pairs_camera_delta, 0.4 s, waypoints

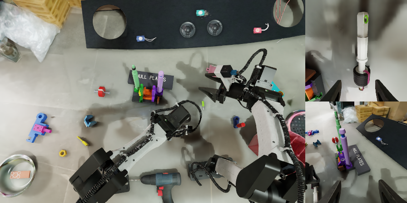R 200 -74 657, -83 -33 46, 48 -83 28, 59. L 50 114 779, 4 10 99, -6 99 -10, 53. Camera 829, 0 -31 -95

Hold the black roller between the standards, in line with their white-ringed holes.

R: position x=+0 y=+0 z=+0 grip=+1 | L: position x=-9 y=+10 z=+28 rotation rx=-1.3 ry=-1.6 rz=+0.0 grip=-1
